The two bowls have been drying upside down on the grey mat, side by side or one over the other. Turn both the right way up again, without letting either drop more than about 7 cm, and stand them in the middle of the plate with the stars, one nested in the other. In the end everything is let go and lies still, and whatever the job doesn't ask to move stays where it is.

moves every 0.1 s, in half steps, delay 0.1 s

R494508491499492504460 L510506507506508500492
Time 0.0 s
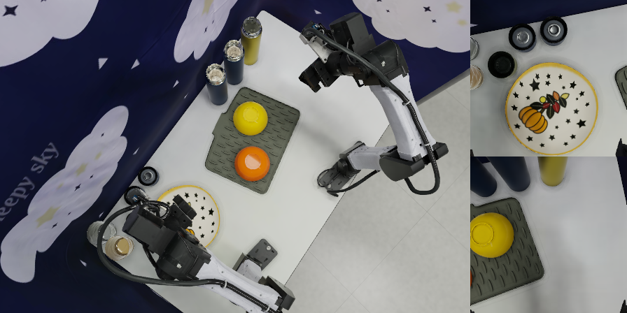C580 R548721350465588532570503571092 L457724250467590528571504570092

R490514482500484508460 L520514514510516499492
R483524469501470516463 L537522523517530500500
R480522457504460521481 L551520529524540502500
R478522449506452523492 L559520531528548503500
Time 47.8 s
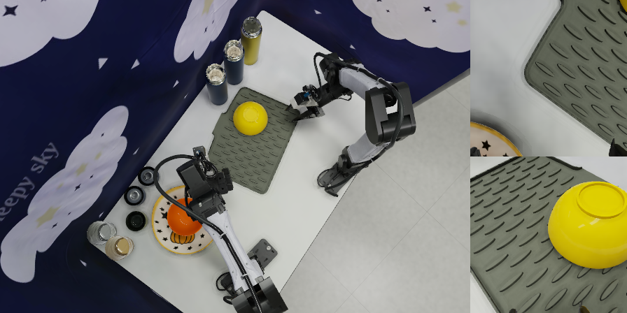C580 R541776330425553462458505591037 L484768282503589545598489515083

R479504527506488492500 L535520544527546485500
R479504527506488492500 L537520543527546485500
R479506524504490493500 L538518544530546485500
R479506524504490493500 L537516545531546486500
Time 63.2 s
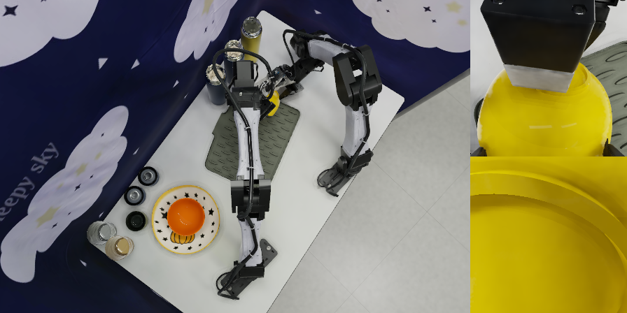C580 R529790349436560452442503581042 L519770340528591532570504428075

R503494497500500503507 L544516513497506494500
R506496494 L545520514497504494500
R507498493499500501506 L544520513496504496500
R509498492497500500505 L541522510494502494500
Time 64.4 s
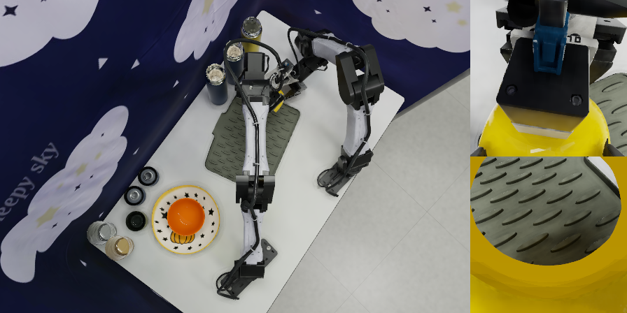C580 R531789350435559452443503582053 L526767346530589534569505427075

R497498489 L517524492493502499500
R497498489 L517526492493502499500
R497498489 L517526492493502499500
R497498489 L516526490492502497500
R497498489 L516526490492502497500
R497498489 L517526492493502499500
R497498489 L516526490493502499500
R497496492 L514526492493502499500
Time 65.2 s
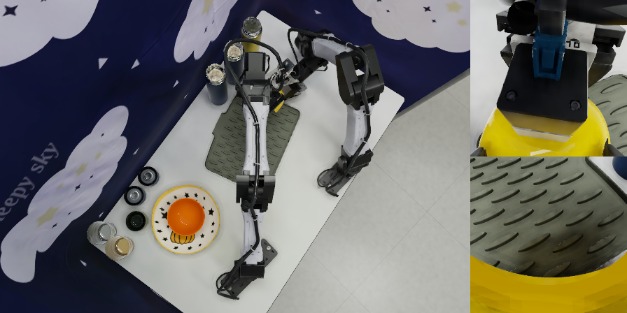C580 R532789349435559452443504582053 L527767346531589534568504427075

R496496493 L511526492492502500500
R497496494 L511526492492502500500
R497496494 L511526492493502499500
R496496496 L510524493493502499500
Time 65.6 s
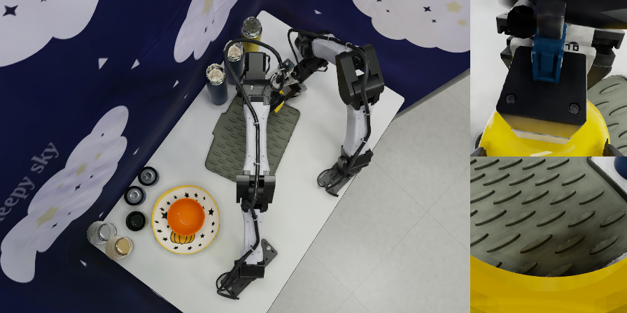C580 R532789349435558452443504582053 L527767346531589534568504427075

R496496496 L510526493493502499500
R496496496 L511526492493502499500
R496496496 L511526492493502499500
R496496496 L511526492493502499500
R496496496 L511526492493502499500
R496496496 L511526492492502500500
R497496497 L510526493492502500500
R499496501 L509524494493500501500
R501496504 L509524494494500500500
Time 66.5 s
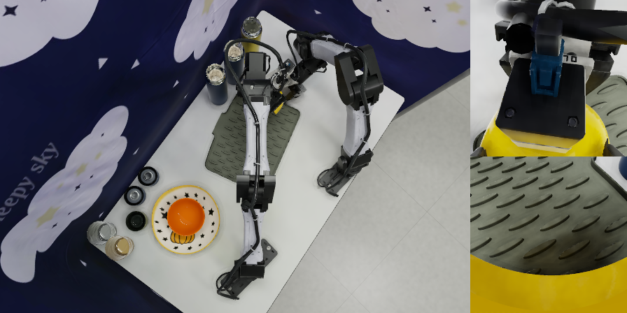C580 R531789348435558450442505581054 L527767345531589533568504427075

R503496506 L506526494494500500500
R504496507 L506526494493500501500
R504496507 L503526492493500501500
R503496508 L503524492493500501500
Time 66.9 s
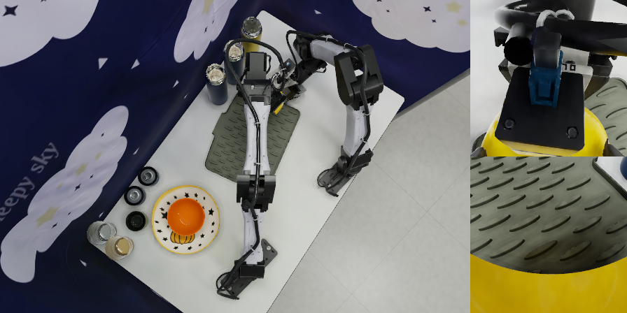C580 R531790348435558450442504581054 L528768346532589534568503427075

R503496508 L496518487493500501511
R503496508 L492510483493500501511
R507500510506500497500 L477492472503500492506
R520510514510500490500 L461470463516498482500
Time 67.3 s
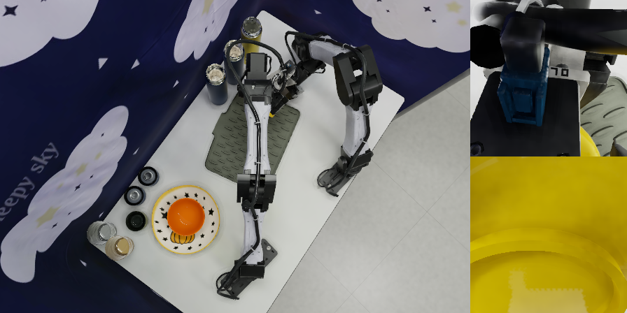C580 R528786347431551450442503582054 L530772344534589530567499426085

R527520516510498484500 L456446464531506489500
R525518514509498486500 L452438469538512502500
R527522513509498483500 L458436480548518512500
R528526514510498482500 L465436481551522514500
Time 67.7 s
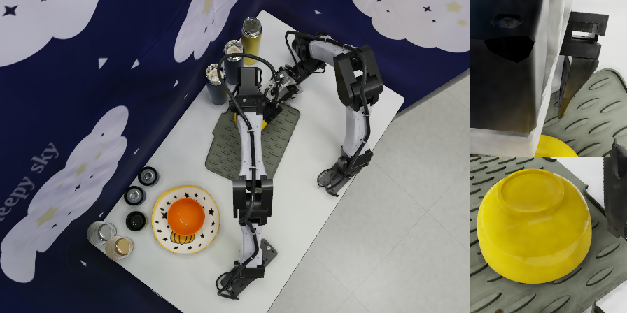C580 R527785347430550450443501582054 L526773340541582541563506423085

R528526514510498482500 L465436481552522516500
R528528514509498480500 L459436484554522517500
R528528514509498480500 L459438484552522519500
R528528514509498480500 L460440483554522520500
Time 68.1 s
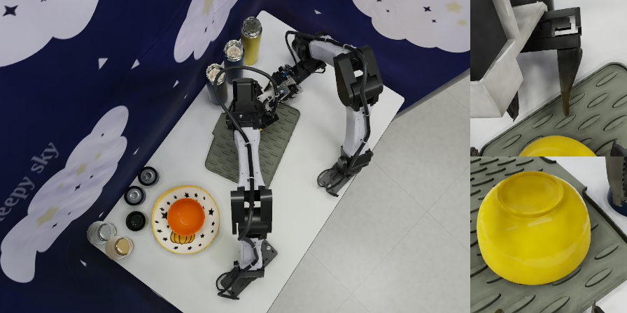C580 R527785347429550450443501582054 L524772339544572553552528420085

R528528514509498480500 L460442483554522520460
R530528513510498479500 L462444481554522520460
R530528513509498480500 L460444483552522519474
R525526511510496482500 L462446481552522519492
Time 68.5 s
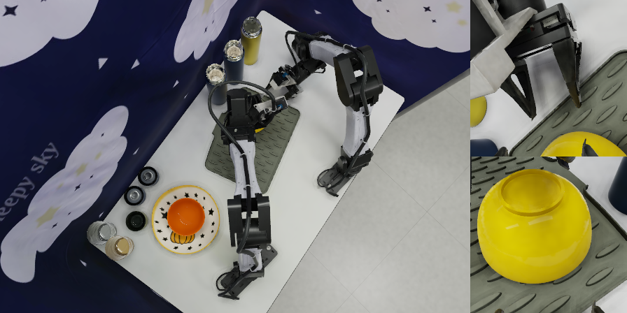C580 R528785347430551450442502582054 L522771338547561564540550423042

R524524510509496483500 L462446481552522519500
R523524511509498483500 L465446481554522520500
R523522511509498483500 L465448481554522520500
R521522510509498483500 L465448481555520519500
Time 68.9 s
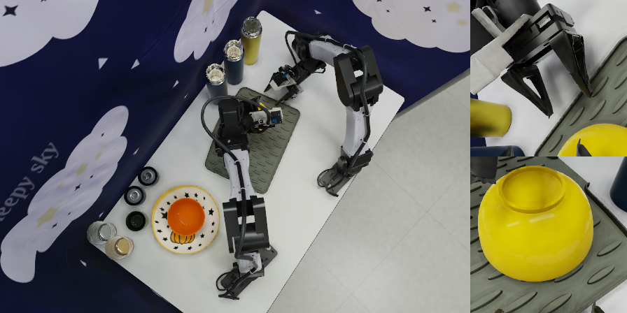C580 R528786347431552450442502582054 L518770337553546571525572435039

R521522510507498484500 L466450480554520517500
R523522511507498484500 L468454479552520519500
R523522511507498484500 L469458480552522519500
R521522510507498484500 L469468483549522519500
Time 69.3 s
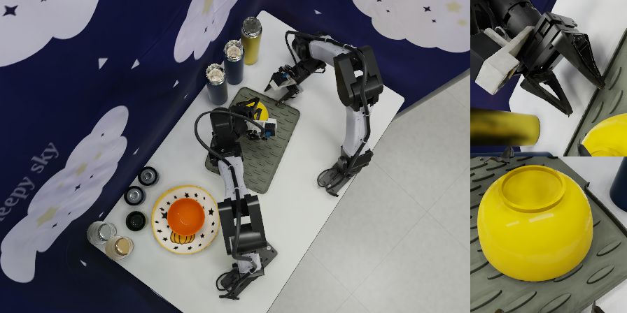C580 R528786347431552450442501582054 L516767337559532574515586451039

R521522510507498484500 L472482486548520517500
R521522510507498484500 L475502486544520516500
R521522510507498484500 L480514489541520516500
R521522510507498484500 L483512491541518516500
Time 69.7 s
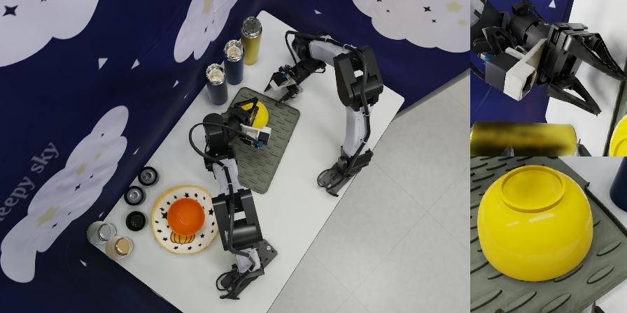C580 R528786347431552450442502581054 L515766337567517572503597475039

R521520510507498484500 L484504493535514513500
R517516509506498489500 L484500493527510510500
R513512507504498490500 L480494494517504509500
R508508506503498494500 L477490497511498506500
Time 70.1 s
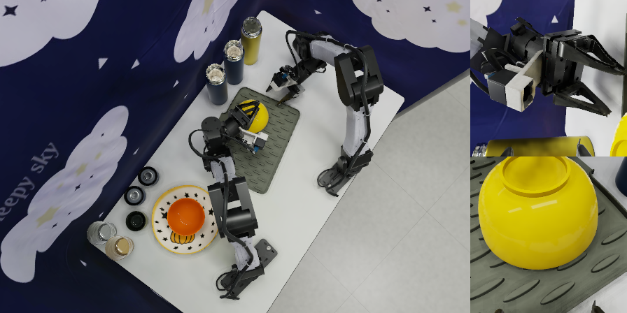C580 R530788347434556450441503581054 L516769337574509566497599490039

R507506504503500494500 L473484501508494506500
R506506506 L472484503507492504500
R507506504 L470484504506490503500
R507506504 L470484504506490503500
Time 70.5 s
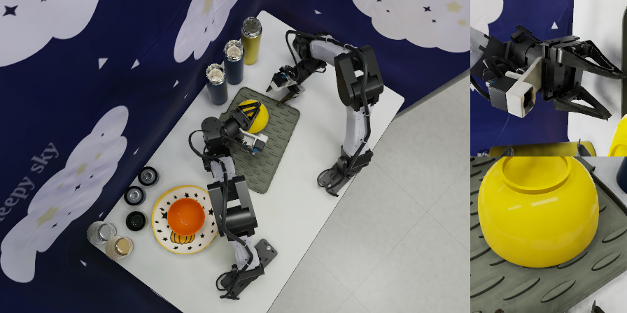C580 R530788347434556450441503581054 L517768336575508565497600491039

R507506504 L469486506506490503500
R507506504 L470486504504490504500
R507506504 L470486504504490504500
R507506504 L470484507506490503500
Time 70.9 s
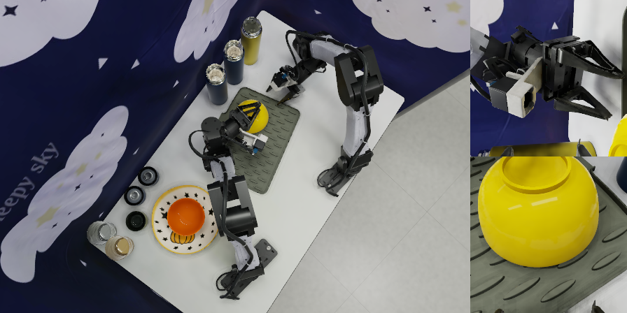C580 R530788347434556450441503581054 L517769336575508565497600491039

R504504504 L470484507506490503500
R503502503 L470484507506490503500
L470484507504490501500
L470482507506490503500
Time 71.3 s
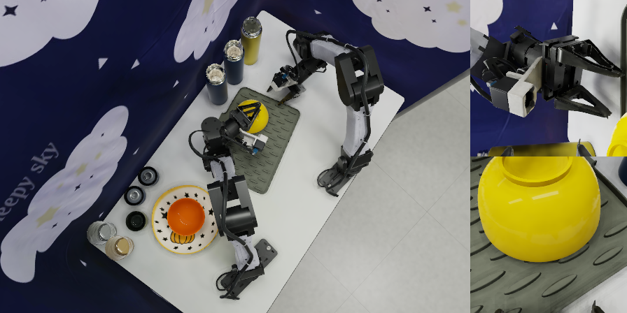C580 R531789348435558451441503581054 L517769336575508565497600491039

L469482506506490503500
R492500497503498500508 L465478501496488499540
R486502491504496499508 L458474497489486494540
R482502487504494496500 L453466493486486491521
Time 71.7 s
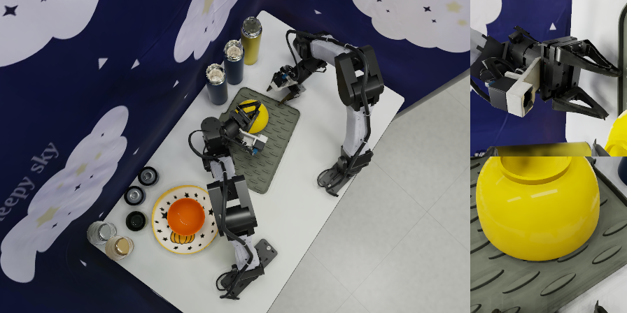C580 R530789349435559452442501581061 L516769336575509565498599488078

R480502480503494494500 L452466491480484489500
R463504460501490493500 L448462487475484486500
R451506445501488490500 L442458484470482481500
R456506439497490492500 L438456480469482480500
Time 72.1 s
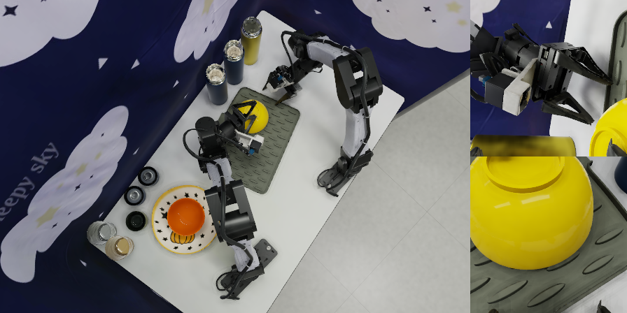C580 R525789347437562453438498579061 L512770333574515565507595471080

R469506443492496494500 L438454480469482480500
R480504446490500496500 L439452479470482481500
R480502441489500497500 L441444480476484484500
R476498433489500500500 L442438481479486484500
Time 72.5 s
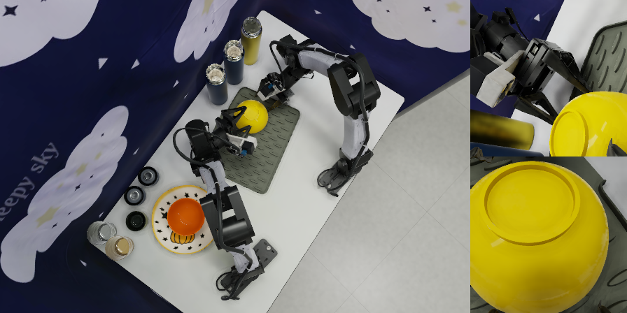C580 R520789341439564453437498578061 L507774326573522564522581446080

R475498429487500501500 L444438483480486486500
R476500425484500499500 L445450481480486486500
R478500424484498499500 L445460481479488487500
R481500426484498499500 L445464481479488487500
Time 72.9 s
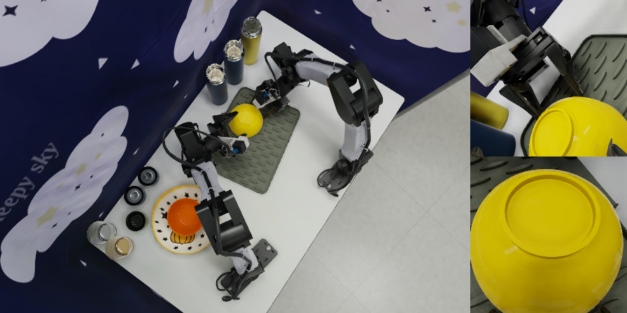C580 R516788334438563453437497578061 L502775321574528562536562430080

R483502429484498499500 L445468484480488489500
R488504436483498497500 L448478484482488490500
R492506441484498496500 L451490484477490489500
R496506450486498497500 L452502483476490487500
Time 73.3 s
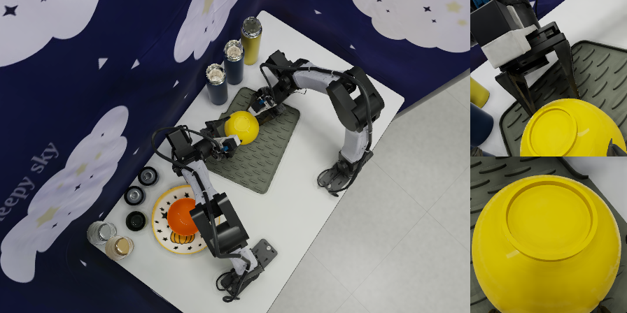C580 R513788329438562452438497578061 L498775316575531559545541421080

R499508456487498496500 L453506484476490490500
R513504476489498497488 L455510486476490493500
R523498492492498500488 L455514486476490493500
R523498494494498500462 L459514490480490497500
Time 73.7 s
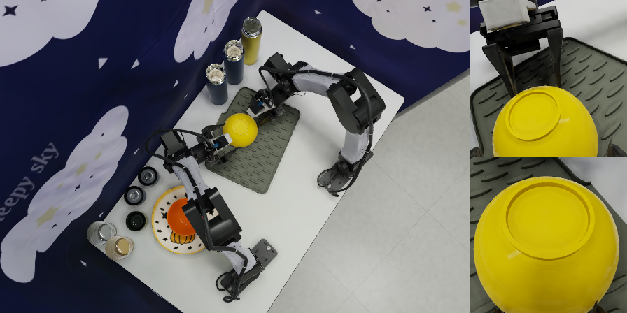C580 R513787327439562451438501579050 L496779311577534554552516416080

R513498499497496503468 L462514493483490500500
R506496497499496504485 L466510494483492503500
R503496497500496506500 L466508494482492501500
R501496499500496506500 L469530491483492503500
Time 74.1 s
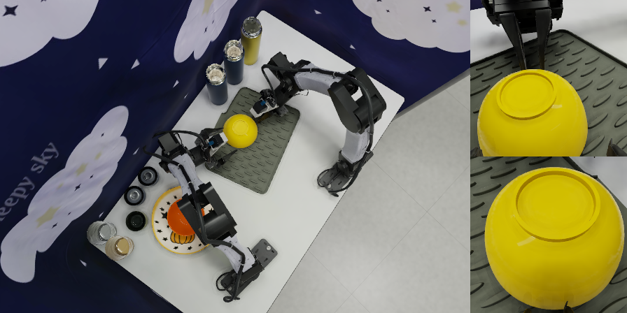C580 R515787328439562451438501579018 L495783309578536551554503416080

R500496497499496504500 L475546489486492503500
R499496496499496504500 L477552486487494504500
R499496496 L482538484489494503500
R499496496 L489530489493494504500
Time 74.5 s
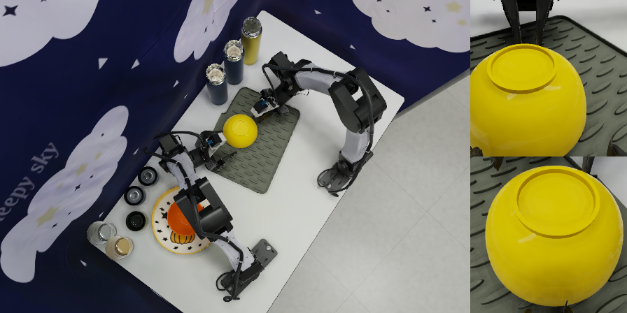C580 R516787328439562451438501578018 L494790308579537549554495416080

R499496496 L493524496497496506500
R499496496 L499522496496496504500
R499496496 L499520496496496504500
R499496496 L500518494493498504500
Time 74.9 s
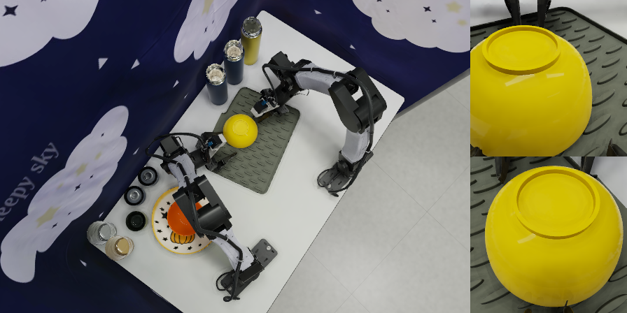C580 R516787328439562451438501578018 L494793309578536552556498417080

R500500494 L497512494493498504500
R503506492497498500500 L493508496496498504500
R507512490496500496500 L490504499497496503500
R511516489496500493500 L486500500500496503500
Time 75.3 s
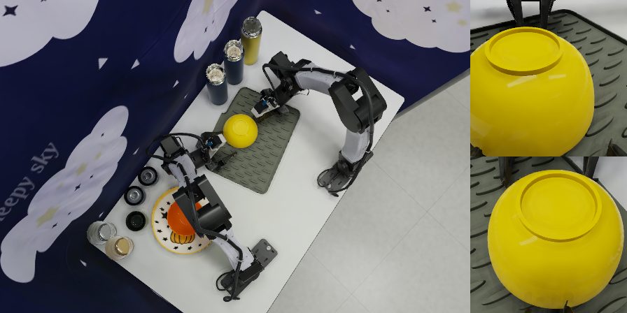C580 R516787327439561450437500578018 L494793309578535552556498417080

R513516487496500493500 L486498500
R511516489496500493500 L487498499
R511516489496500493500 L486498497
R511516489496500493500 L486498497
R511516489497500494500 L487498499500498506500
R511516489497500494500 L486498500500498506500
R511516489497500494500 L486498500500496506500
R511516489497500494500 L486498500500496506500
R511516489497500494500 L486498497499498504500
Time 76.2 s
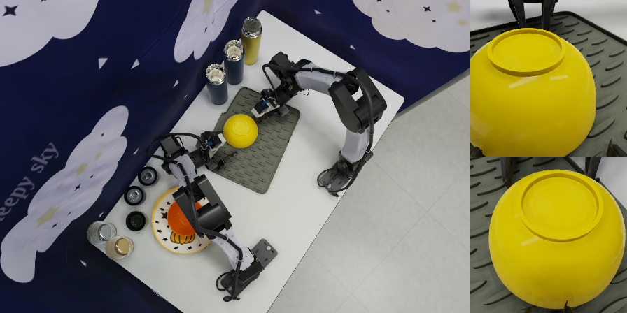C580 R516787327439561450437501578018 L494793310578534552556498417080

R509512492 L487498496
R504508496 L486498497500498506500
R501506499 L484500499501498507500
L484500499500498508500
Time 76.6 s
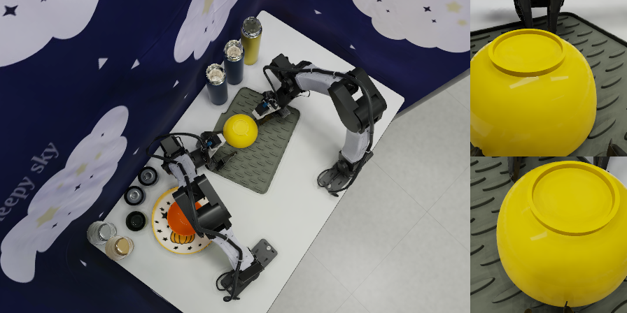C580 R517788326440562449437502578018 L494793310578534552556498417080

L484500499500498508500
L484500499500498508500
L484500499500498508500
L484500499500498508500
L487500499500498508500
L490500499500498506500
L490500499500498506500
L490500499500498506500
L490500499499498507500
L490500499499498507500
L490500499499498507500
L492500497499498507500
L492500497499498507500
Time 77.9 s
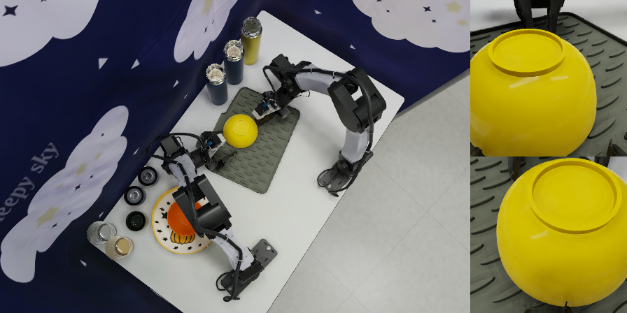C580 R517789326440562449437503578018 L494793310578534552556498417080

L492500497497498506500
L492500497499498507500
R491500511 L499502518500500506500
R483500523 L507506538499500507500
R476498513 L514506534
R470490504 L525506523496502501500
R472490494 L527506504494502500494
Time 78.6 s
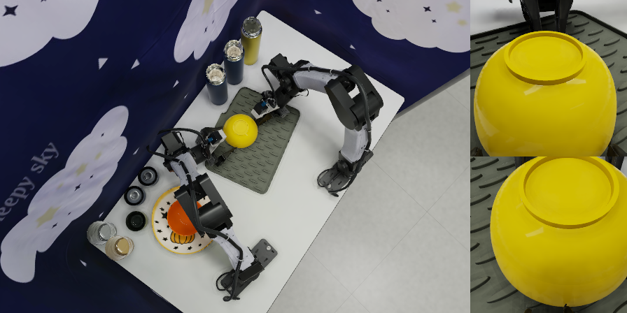C580 R517790327441562449438505578017 L494793314577535554557500418080

R470490481 L530504496497504500493
R473490479 L530502496497504500495
R475490477 L533502496497504500495
R473490476501494504500 L533500496497506500495
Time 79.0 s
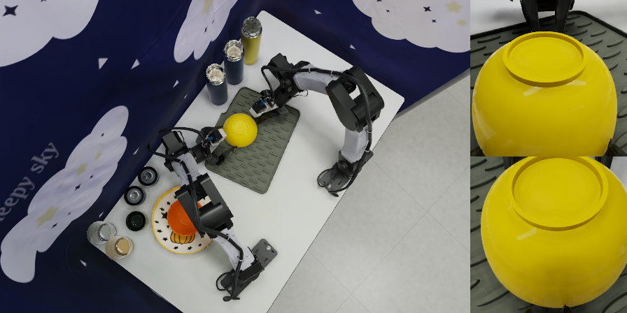C580 R516790328440563451441505580017 L494793314576535554558500419079

R473490476501494504500 L533498496496506501505
R473490473501492504500 L533496496499506501500
R473490473501492504500 L533494496499506501500
R473490473503490506500 L534492497497506503500
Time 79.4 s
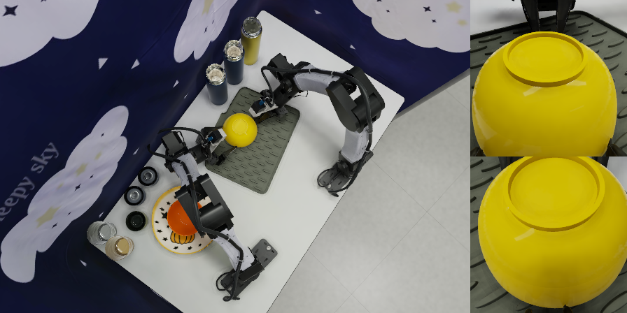C580 R515790328439564452442506581017 L494793314576535555559500419079

R472488472501490507500 L534488497496508504500
R475488472501490507500 L534482500491508508500
R476486473501490507500 L535474504491508514500
R479484473500490508500 L537468509490506518500
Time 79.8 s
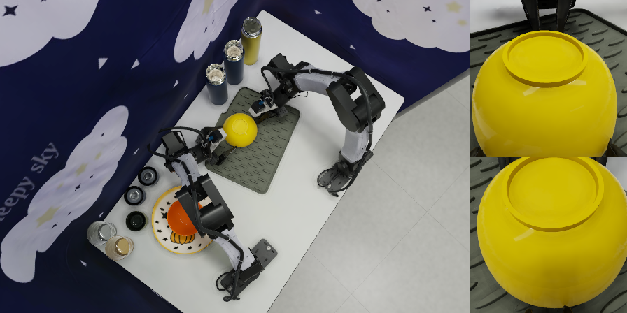C580 R515790328439564452442506581017 L494793314575539554559499419078

R482482473500490508500 L540462511490506518500
R482482476499490510500 L542458514490508516500
R483482480499490513500 L545454520490508516500
R486484483497490514500 L549450524493508516500
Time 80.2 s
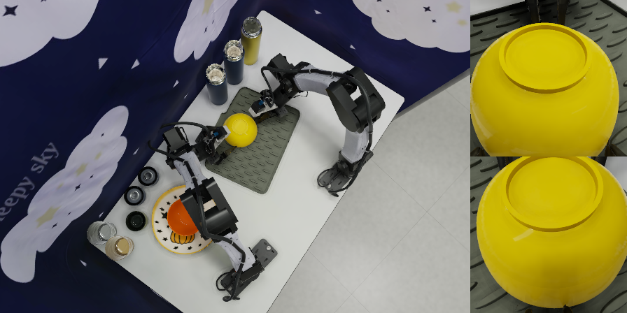C580 R515790328439564452442506581017 L493792314569553549559499419077

R487484487496490516500 L554446529494508514500
R489484489493490516500 L556440526494508514500
R487484490491490517500 L558434524497508514500
R486484491490492518500 L559428523500508514500
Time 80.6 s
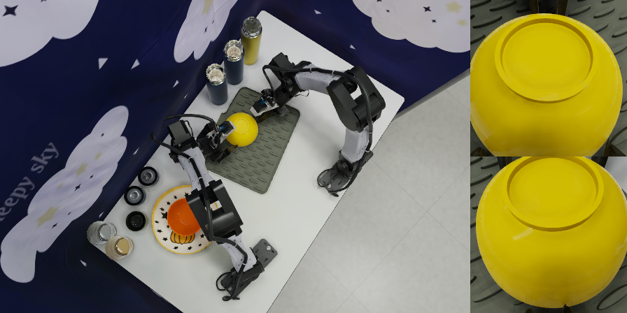C580 R516790329438562452441504581017 L494791314561567542559497419076

R487484493491492517500 L562424523501510513500
R486484497491492517500 L566422527501510513500
R484482501491492517500 L568420529501512513500
R483482506493494518500 L571420531501512513500
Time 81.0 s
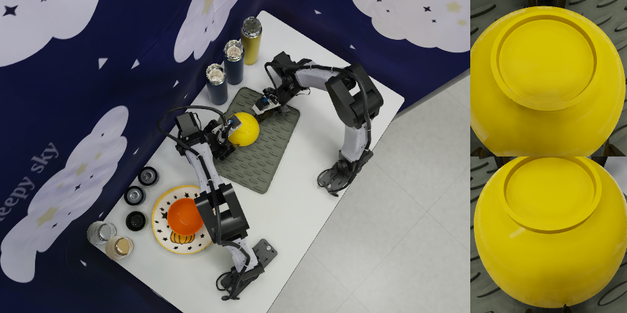C580 R517790329437557448440506580017 L495788314550580534560497420076

R482482510496494518500 L576420534503512514500
R484484513496494518506 L580422536504512510500
R487486513496496518506 L586424539504512507500
R487486516500496520515 L590426540506512503500
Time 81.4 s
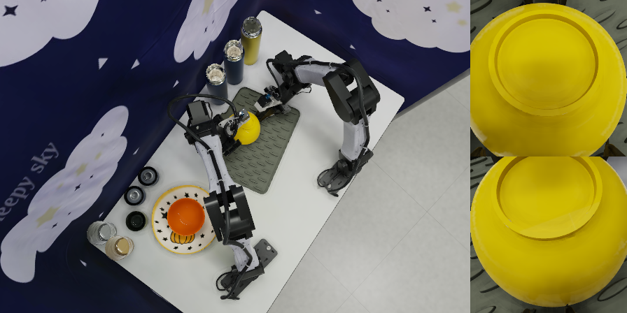C580 R518789330434551444440509579025 L497782316534591524559499420075

R489488520501496518513 L596432543506512500500
R487490521504496516519 L596440546504512499500
R484490524507496516513 L596450546503512497500
R483490523510496513506 L582472537503510492500
